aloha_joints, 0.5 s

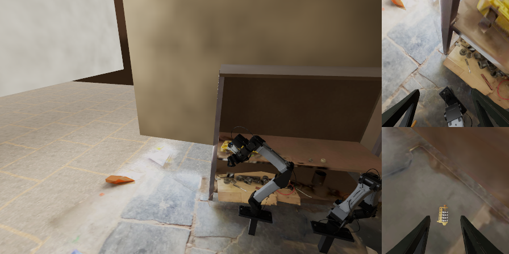R joints -52 132 56 -23 -36 -106, 250 -380 63, 38 46 -80, 78 -63 1, 56. L joints 72 62 92 -91 10 20, 90 393 496, 32 39 -86, 76 -65 -2, 92. Camera -971 384 1232, 87 25 -42, 28 -96 0
[1.251, 1.077, 1.599, -1.590, 0.180, 0.343, 1.00, -0.909, 2.312, 0.979, -0.400, -0.632, -1.855, 0.61]

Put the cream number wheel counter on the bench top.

[1.251, 1.077, 1.599, -1.590, 0.180, 0.343, 1.00, -0.918, 2.475, 0.999, -0.312, -0.635, -1.881, 0.61]
